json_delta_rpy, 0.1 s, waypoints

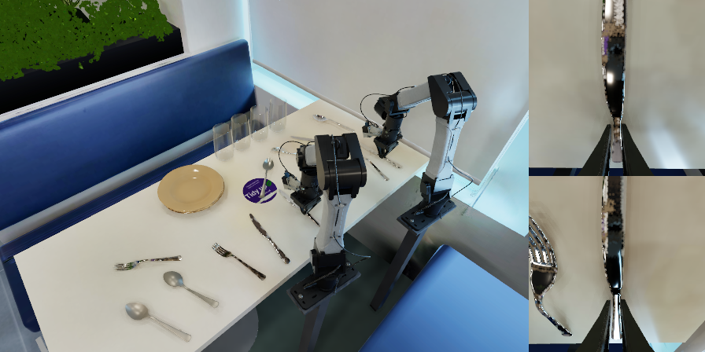R 287 -331 15, -1 0 -100, 12 -99 0, 15. L 236 107 14, -1 1 -100, 11 -99 -1, 15. Camera -283 630 901, 59 -40 -71, -56 -83 0

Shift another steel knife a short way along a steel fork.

{"right": {"position": {"x": 1.6, "y": -0.2, "z": 1.1}, "rotation": {"roll": -0.2, "pitch": -0.7, "yaw": -0.4}, "grip": 0.00}, "left": {"position": {"x": 0.6, "y": -1.4, "z": 1.3}, "rotation": {"roll": 0.1, "pitch": 0.0, "yaw": 0.8}, "grip": 0.00}}
